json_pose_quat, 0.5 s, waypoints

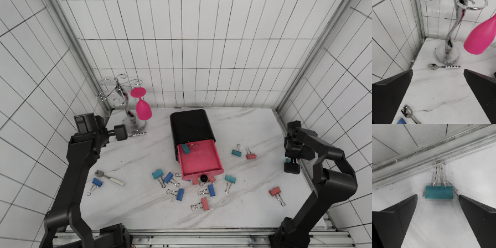R 347 -473 34, 0 -33 -94, -94 32 -11, 69. L 386 400 234, 76 19 -62, 24 -97 0, 86. Camera -41 58 802, 64 0 -77, 0 -100 0
{"right": {"position": [0.347, -0.473, 0.034], "rotation": [0.096, 0.566, -0.807, 0.136], "gripper": 0.069}, "left": {"position": [0.386, 0.400, 0.234], "rotation": [0.054, -0.893, -0.109, -0.433], "gripper": 0.086}}

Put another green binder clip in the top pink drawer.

{"right": {"position": [0.346, -0.478, 0.019], "rotation": [0.097, 0.565, -0.808, 0.136], "gripper": 0.067}, "left": {"rotation": [0.053, -0.893, -0.109, -0.433]}}
